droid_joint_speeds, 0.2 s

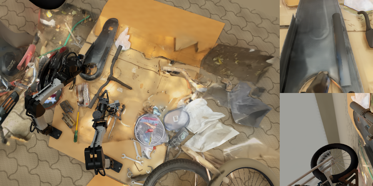R joints 32 105 53 53 15 102, 466 -42 221, 96 29 2, -4 21 -98, 48. L joints -6 123 101 -14 -6 -5, 608 230 157, 81 2 -59, 2 -100 0, 43. Camera 374 -357 1244, 18 9 -98, 45 -90 0

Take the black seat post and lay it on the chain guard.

[0.00, 0.00, 0.00, 0.00, 0.00, 0.00, 0.49, 0.13, -0.60, -0.36, 0.01, 0.20, 0.12, 0.53]
